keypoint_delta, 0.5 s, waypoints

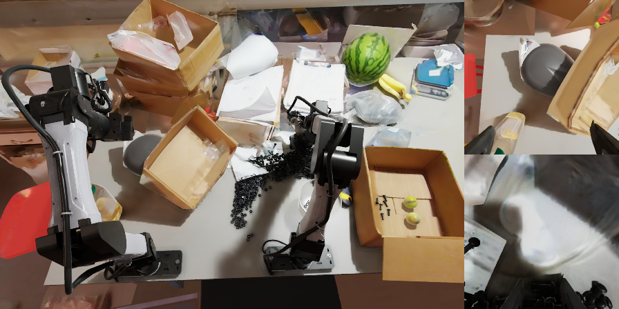R 235 848 605, -18 92 36, 90 0 44, 35. L -328 553 439, -4 88 48, 100 1 6, 92. Camera 865, -2 83 55, 100 2 0

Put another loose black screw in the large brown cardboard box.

R501501499513500507484500492 L500500500500500500500500500
